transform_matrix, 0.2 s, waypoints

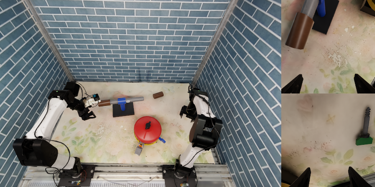R 304 -392 108, -7 -1 -100, -46 -89 4, 64. L 300 237 204, 21 -37 -91, -86 -51 1, 86. Camera -108 -59 899, 63 -1 -78, 0 -100 2
right matrix: 0.885 -0.460 -0.068 0.304 -0.461 -0.887 -0.008 -0.392 -0.057 0.038 -0.998 0.108; gripper: 0.064
left matrix: 0.465 -0.861 0.206 0.300 -0.780 -0.509 -0.365 0.237 0.419 0.009 -0.908 0.204; gripper: 0.086

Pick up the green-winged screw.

right matrix: 0.911 -0.406 -0.076 0.298 -0.406 -0.914 0.014 -0.422 -0.075 0.018 -0.997 0.088; gripper: 0.070
left matrix: 0.466 -0.861 0.206 0.300 -0.780 -0.509 -0.365 0.237 0.419 0.009 -0.908 0.204
